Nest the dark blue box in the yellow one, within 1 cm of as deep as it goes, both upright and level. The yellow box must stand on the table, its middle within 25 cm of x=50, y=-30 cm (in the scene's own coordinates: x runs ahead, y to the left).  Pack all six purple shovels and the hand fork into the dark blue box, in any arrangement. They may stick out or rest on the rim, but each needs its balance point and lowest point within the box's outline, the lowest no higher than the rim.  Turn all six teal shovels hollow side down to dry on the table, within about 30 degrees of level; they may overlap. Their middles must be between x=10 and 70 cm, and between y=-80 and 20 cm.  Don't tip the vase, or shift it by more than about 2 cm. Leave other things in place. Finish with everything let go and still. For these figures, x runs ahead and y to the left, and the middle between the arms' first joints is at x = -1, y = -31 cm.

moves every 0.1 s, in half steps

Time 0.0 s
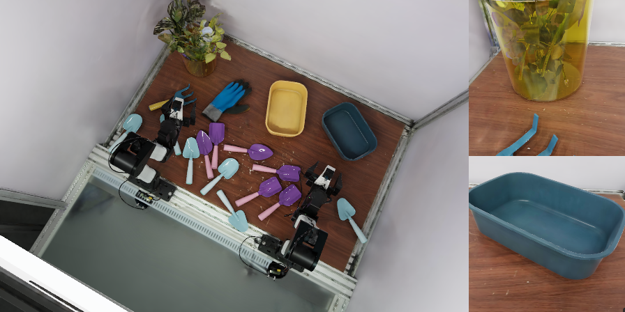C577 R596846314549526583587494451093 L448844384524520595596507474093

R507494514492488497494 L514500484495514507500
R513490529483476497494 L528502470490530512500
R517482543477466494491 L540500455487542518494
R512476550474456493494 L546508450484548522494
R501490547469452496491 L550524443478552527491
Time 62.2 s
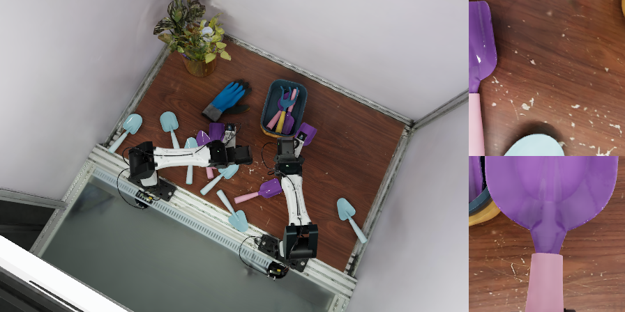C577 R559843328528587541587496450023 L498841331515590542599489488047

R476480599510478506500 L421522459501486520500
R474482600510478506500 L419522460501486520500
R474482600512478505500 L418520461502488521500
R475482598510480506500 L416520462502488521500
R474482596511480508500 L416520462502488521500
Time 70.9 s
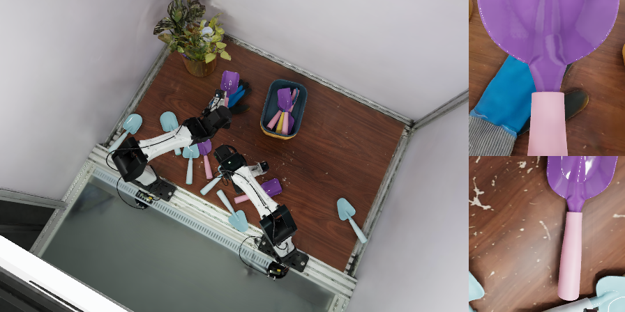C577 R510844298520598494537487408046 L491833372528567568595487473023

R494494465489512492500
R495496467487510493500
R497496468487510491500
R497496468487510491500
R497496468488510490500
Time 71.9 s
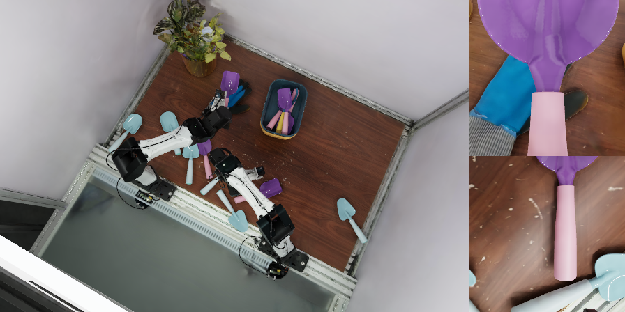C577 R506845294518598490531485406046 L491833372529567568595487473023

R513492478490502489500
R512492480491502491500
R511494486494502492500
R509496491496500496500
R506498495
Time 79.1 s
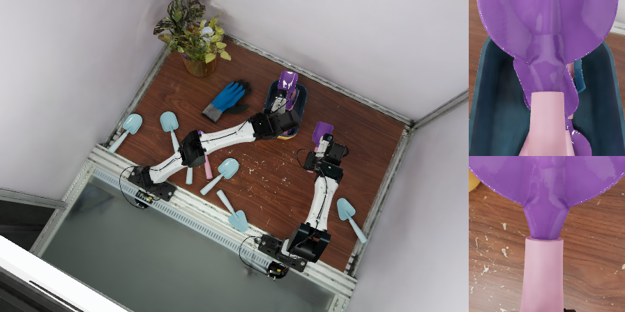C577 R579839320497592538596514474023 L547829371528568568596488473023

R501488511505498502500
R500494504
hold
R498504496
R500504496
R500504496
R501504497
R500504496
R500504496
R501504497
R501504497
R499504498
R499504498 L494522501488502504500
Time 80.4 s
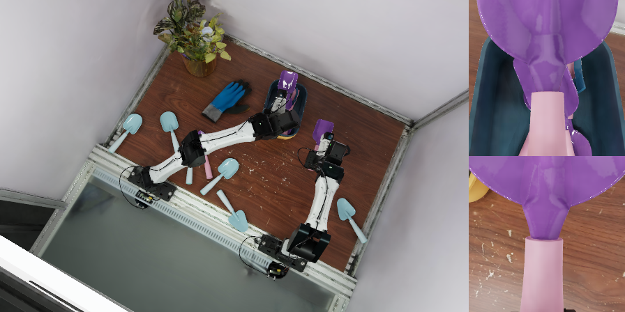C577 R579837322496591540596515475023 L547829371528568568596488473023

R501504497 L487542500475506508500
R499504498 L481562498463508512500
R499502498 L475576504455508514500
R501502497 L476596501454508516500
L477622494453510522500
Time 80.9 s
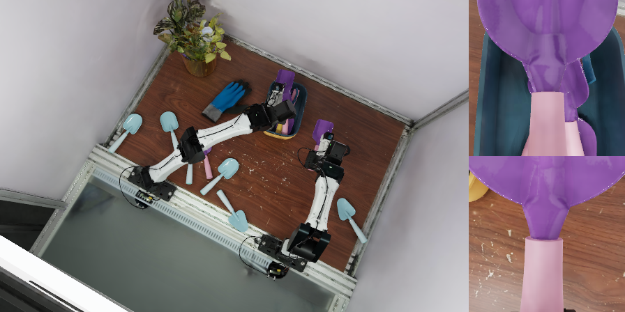C577 R579837322496592540596515475023 L543831373530578555595483473023

L484638486460508523500
L491638482469508518500
L495614482479506513500
L497596486485504510500
L503556496491502505500
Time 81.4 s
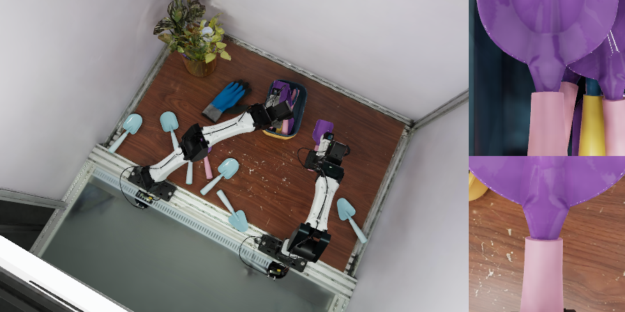C577 R579837322496592540596515475023 L541847371524588542595487472023

L507534501
L503534501495500503517
L503534501495500503517
L500534500495500503511
L500536500496502504500
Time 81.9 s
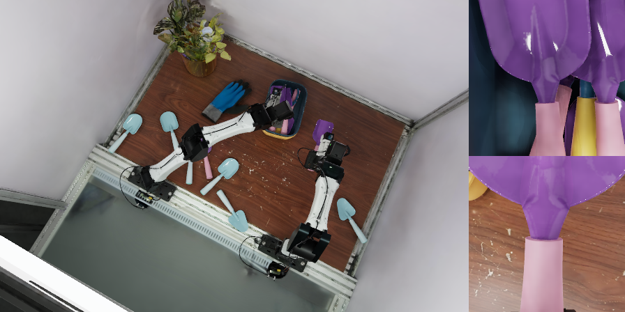C577 R579837322496592540596515475023 L542847371526587542595485472038

L497536499494502505500
L495536498495500507500
L495534498495500507500
L494526496496500506500
L496482497507500501500
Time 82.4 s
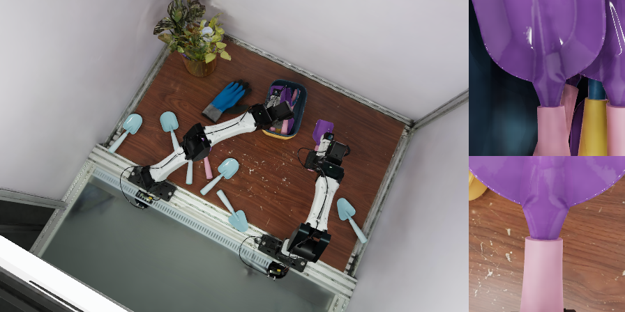C577 R579837321496592540596515475023 L542852371524588540595487472038

L497440499518498495500
L498404501528496493500
L501398506526496489500
R487498518499500498500 L491376491529494487500
R476498537500500496500 L478370480530490489500
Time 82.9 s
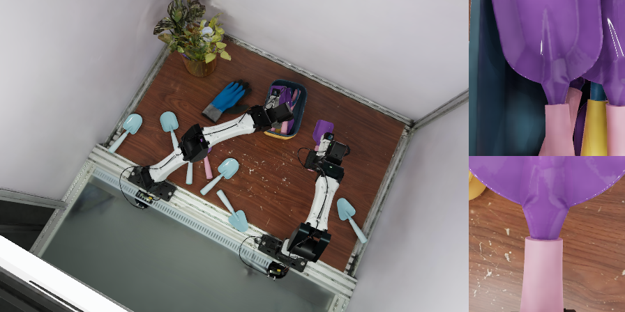C577 R579838322496592538596515474023 L540846371522585547596490473038

R476494537 L478386480527490491500
R472484550504502494500 L472410471521488494500
R473476558505504493500 L457440463514486497500
R468476570505504493500 L443464455510484502500
R464480570504504494500 L444466452507482501500
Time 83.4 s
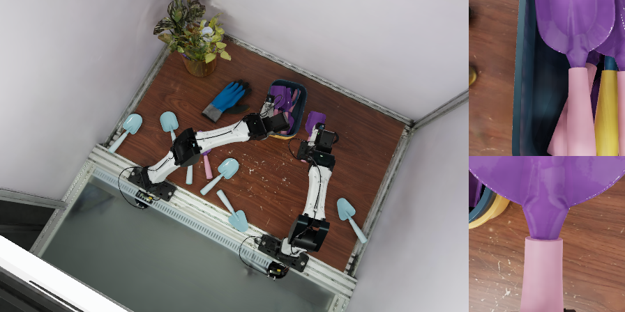C577 R572838332498593538596512476023 L533841363517583553597495477038

R464484565501506493500 L449460452508482498500
R464482563501506493500 L446460451506482499500
R464482563501506493500 L440462452507482501500
R464482561501506493500 L439466450505482502500
R465484560501506493500 L437468451506482504505
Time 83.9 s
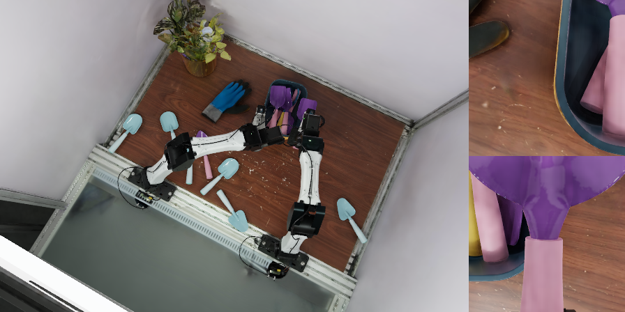C577 R564837345502593537596508475023 L524843353509584553599499485039

R463486559499506494500 L436470449506482504505
R462486557499506494500 L435472450504482504500
R462486557499506494500 L435472450504482504500
R463486555498506492500 L435474450504482504500
R463486555498506492500 L433474451505482506500
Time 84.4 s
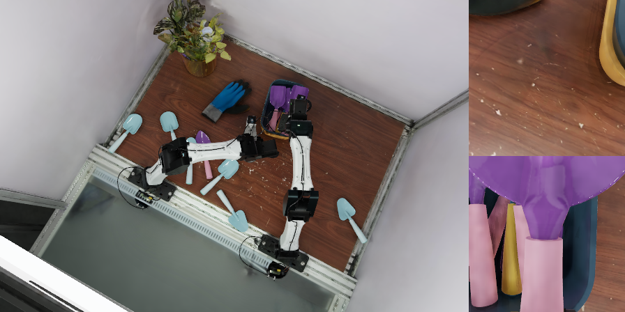C577 R556835358505593537596505474023 L514845343500586551600504494043

R464488552498506492500 L430476450505484506500
R463492550496504493500 L431476452505484506500
R476494528496504493500 L428478451505484506500
R488498506496504496500 L431478452505482506500
R498500487494504496500 L430480450504482507505
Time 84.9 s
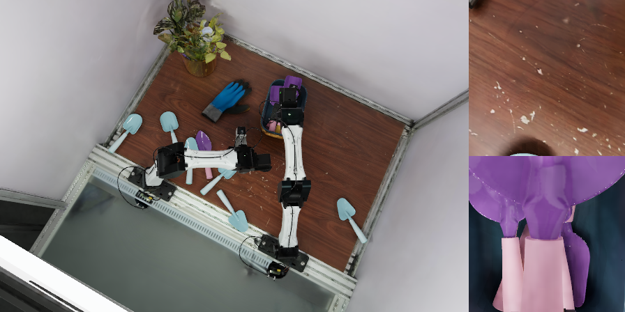C577 R551835366508593536596502473023 L504848332491586550600509503044

R501494493 L430480450504484507505
R500492500 L427482449502484508500
R499490503 L426482447500484509500
R500490504 L427484445500484509500
R497494504 L427486445498484510500
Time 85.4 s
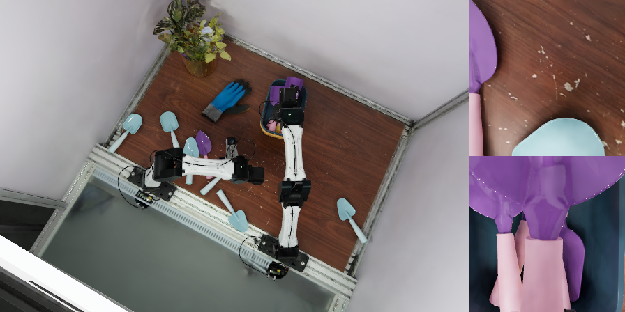C577 R551834365510593535596501471023 L494850322482586548598514511047

R496500502 L442482460499488507500
R496504500 L444480465499488507500
R498504501 L446480469501488506500
L445480467499490507500
L453478474501492506500
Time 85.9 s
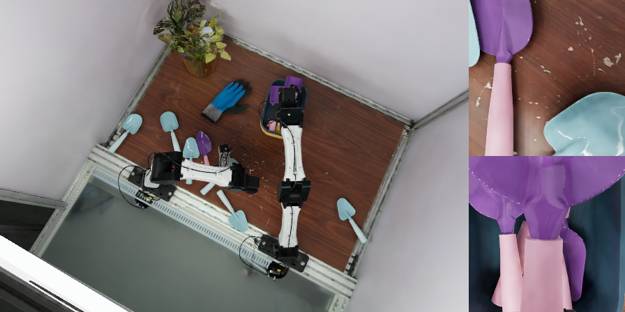C577 R551834365510593536596501471023 L487852315477586546597517517047

L458476479501494506500
L460476482501494506500
L459476480501496506500
L460476482501496506500
L461476484501496506500
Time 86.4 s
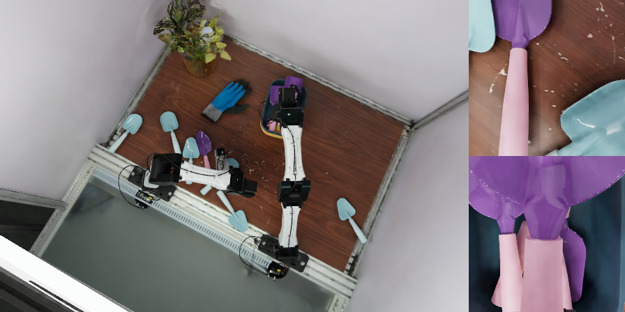C577 R551834365510593535596501471023 L484853312475586544596518520047

L461476486501496506500
L461476486500496509500
L465474488502498508500
L469472491501498506500
L470472495501500506500
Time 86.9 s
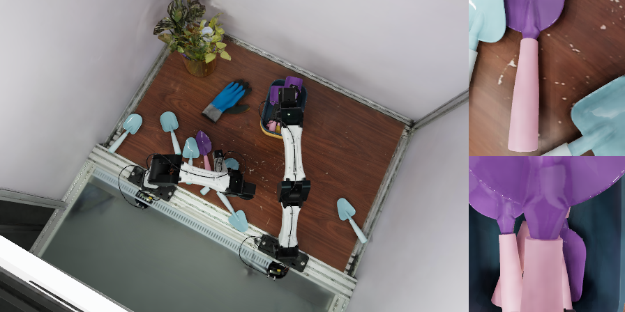C577 R551834365510593535596501471023 L483853310473586543596519522047

L472472498501500506500
L472472498503500505500
L473472500504502507500
L475474499504502507500
L482484500503502505500
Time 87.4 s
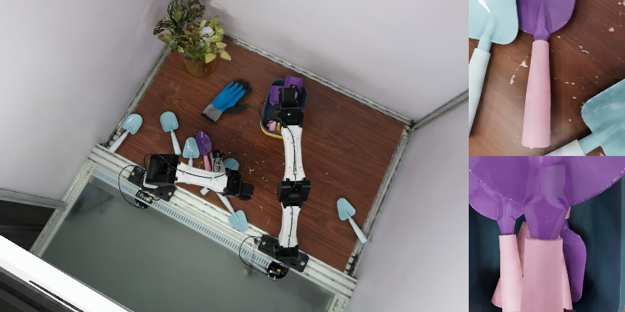C577 R551834365510593536596501471023 L480851309472586543596520522047

L488492504
L495498503
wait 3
L504500503
L504500503
L504500503
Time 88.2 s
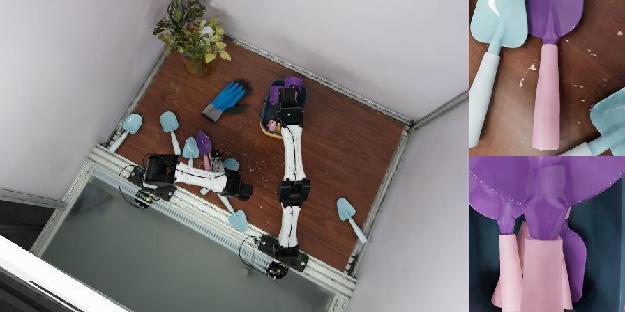C577 R551834365510593536596501471023 L479850310471585544595522522047

hold
hold
hold
R507520496496498502500 L493514517505500493500
R517538494492496502500 L482530531510502484500
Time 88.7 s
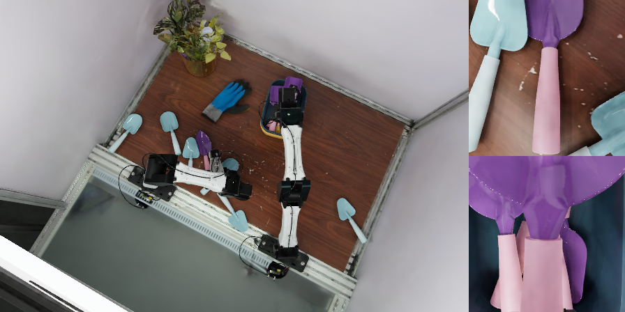C577 R551836365510594534596500472023 L477851311471584545595521521047

R519552493490494503500 L478540545513502478500
R523550497493494504500 L487542549514504470500
R517552503497494504500 L501548551515502468500
R506556504499494503500 L506554546514504470500
R499540507504494503500 L519564533510504475500
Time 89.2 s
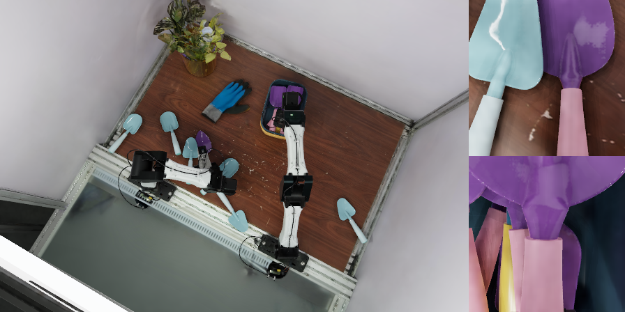C577 R555850363509596527596499473023 L468860319481583553597509522047

R496520511506496504500 L526570520508504480500
R496498511508496503500 L533558512504502482500
R497492504505496502500 L529550508504502489500
R498490501503496501515 L523534506501502493494
R497488499501498502515 L516522505500500496494
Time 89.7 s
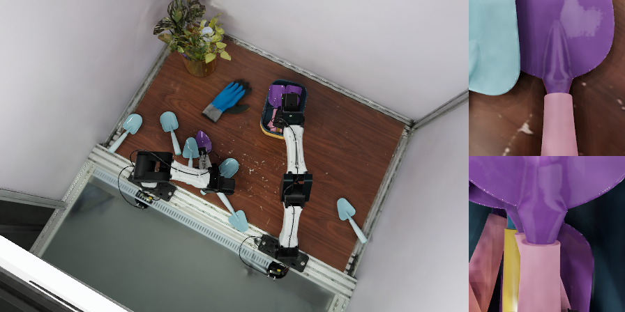C577 R555853364508595529596500474032 L471868320488583555598501520044

R497488499501498502511 L512514505501500497489
R497488499 L507512505500500500489
R499488498 L505512506501500502489
R500488500 L503512505501500502489
R500488500 L503510505501500502489
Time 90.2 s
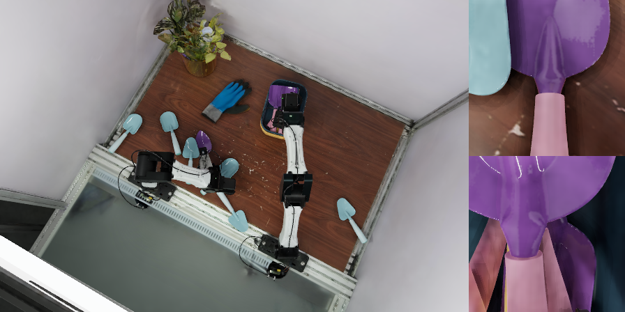C577 R554853364508596529597500474037 L472870321488583555598500521024

R502488499 L502504504500500500489
R500488500 L501504502500500500489
R501490502 L500504500500500500494
R501490502 L499502498498500501494
R501490502 L499502498498500501494
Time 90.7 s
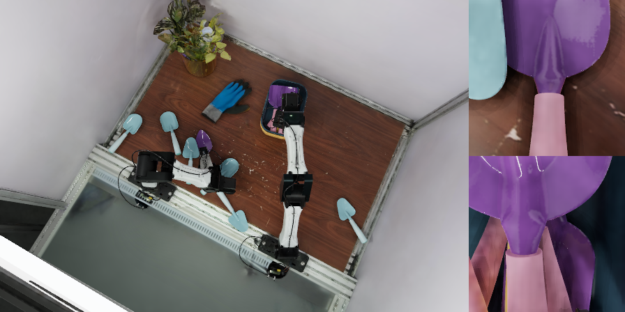C577 R554852364507596528597500474037 L472870321488582556598500520023

R500494500 L499504498498500501504
R500464500506500499500
R500434500510500497500
R502406499512500496500
R501418502512500496500
R512430478506496495500 L509488495483500497500
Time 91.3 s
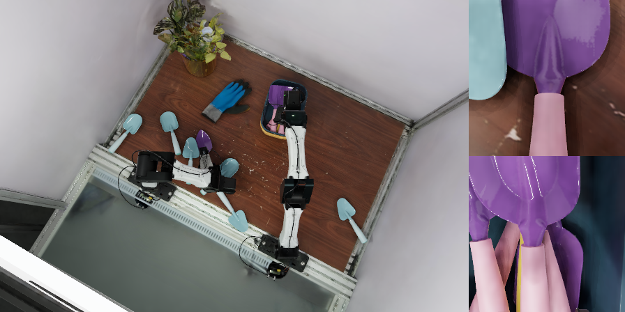C577 R555840365507593535597502475037 L472870321488582556598501520023

R523448453499492494500 L516472492465500493500
R534472434492490493500 L521446492470498493500
R540488428489490492500 L524420486481502494500
R536506435489488492500 L531402491504508498500
R531516442489488492500 L531396500519510502500
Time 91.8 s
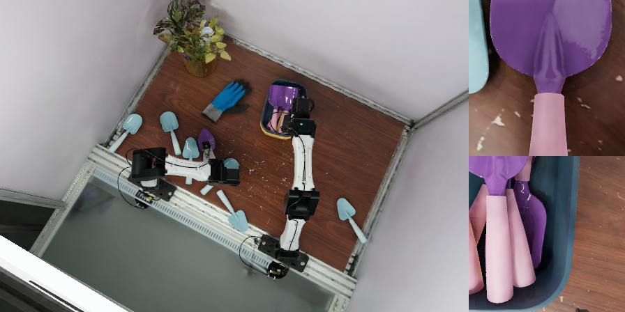C577 R561834353509594532598498479037 L477861321490588546598500521023

R523516457492488493500 L526406507524510503500
R521512467495490494500 L531410522526512503500
R522508469497490495500 L540418531523512502500
R524508463496490496500 L551418535521514501500
R518506473498492496500 L539434528516512501500
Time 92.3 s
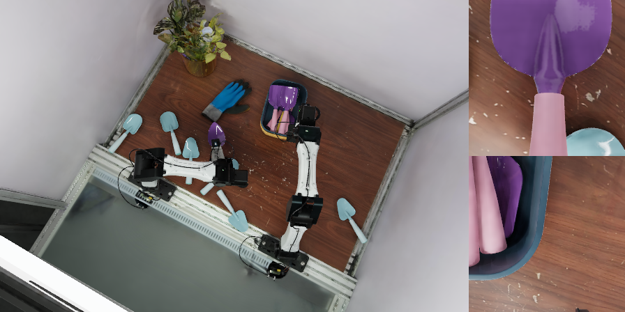C577 R566835344510596527599494485037 L487849324495584555599496514023

R516506474498492496500 L540434531516514501500
R514510470497492495500 L545434536514514502500
R520512463496490496500 L561424541514516497500
R528512452493490495500 L565426541515516495500
R534510447493488495500 L559432542514518497500
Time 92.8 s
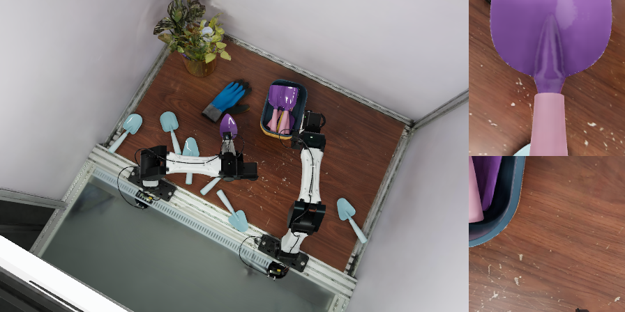C577 R571836337511596525599491490037 L497841330501581558600494506023

R535512440492486493500 L559442542514516497500
R536514437492486493500 L560446544514516497500
R534514438492484493505 L564448546515516495500
R535516440490484494505 L568448546514516493500
R535516440490484494500 L570450550513514491500
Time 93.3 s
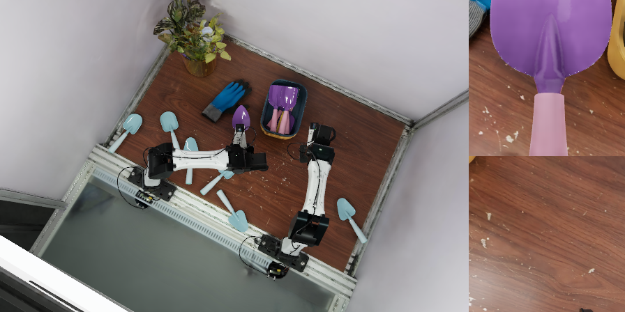C577 R578836324513597520599487497042 L508837337505579561600495498023

R536518437489484492500 L573452551513514491500
R535518435489484492500 L573454551514514488500
R535516435489482492500 L573456551514514488500
R536516437489482492500 L573458551514514488500
R536518437487482493500 L574460553512512489500
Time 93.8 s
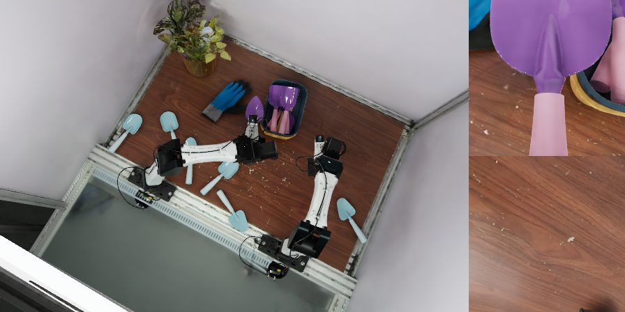C577 R586837311514598517599485505042 L520835346511577563599494490023

R536520435487484493500 L574462553512512487500
R536520435487484491500 L574464553512512487500
R536520433487484491500 L574466550512512487500
R536518433487482491500 L576466549509512487500
R536520433485482492500 L577466546508514485500
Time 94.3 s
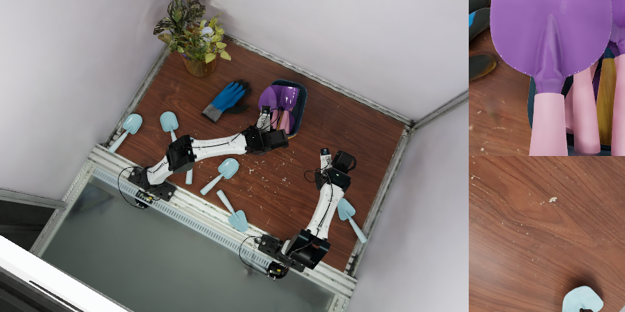C577 R593838299517598512597481513042 L531836357515575565598494484023

R537520432485482492500 L575466547508514485500
R536520433486482494500 L575464547508514485500
R535522431486482494500 L578464548508514485500
R535520431486482494505 L577464546508514485500
R533522432485482492505 L574466545509512487500
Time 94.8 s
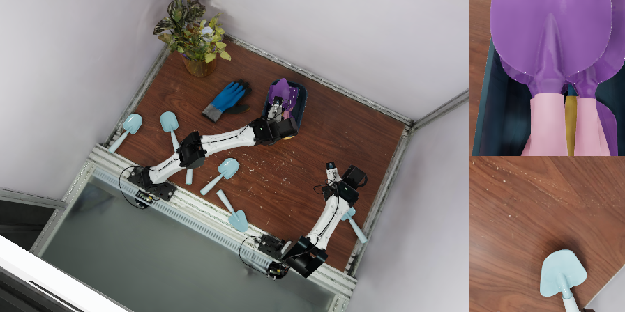C577 R601840286520598508595478521045 L544837367522572566597492477023

R534520434483480493500 L555466528507510487500
R534522434484480495500 L533466512504508491500
R536522433484480495500 L515466499503506492500
R533522432484482495500 L514460497504504489500
R531522433484480495500 L515460499504502489500
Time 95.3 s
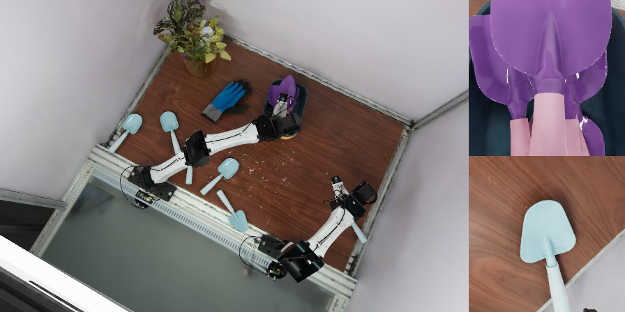C577 R609841273524597503592476530046 L547837370524572565596492474023

R532520435484480495500 L513460500504500489500
R521520453487484497500 L513462500504500489500
R519520457487484497500 L508478498501500493500
R516520461488486499500 L503494496
R515520459488488499500 L501496497
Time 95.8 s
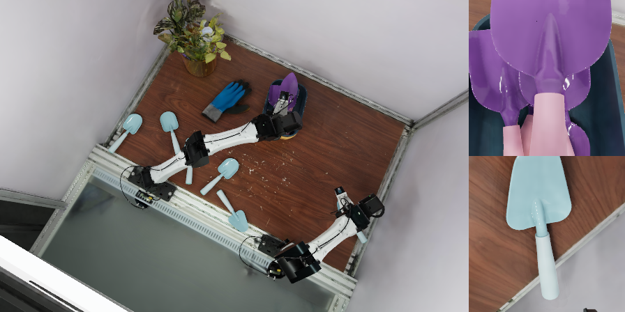C577 R615841263528596500589474537046 L549833370527570566596488473023

R510518470491490500500 L501496497
R505520475491490500500
R503520476491492500500
R504520473492494502500
R505518475492494502500
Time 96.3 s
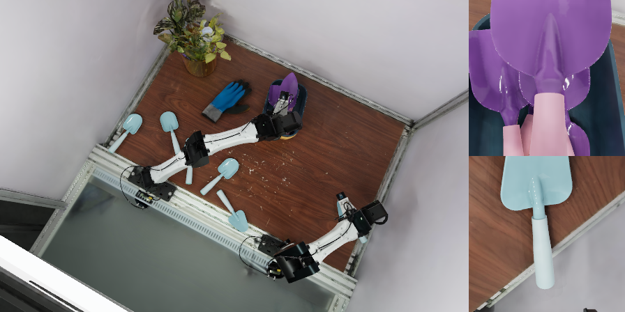C577 R617842259529596499587474542046 L549833370527570566596488473023

R504518478492494502500
R503520479492494502500
R503520479492496502500
R498520483495496503500
R496518488495498503500
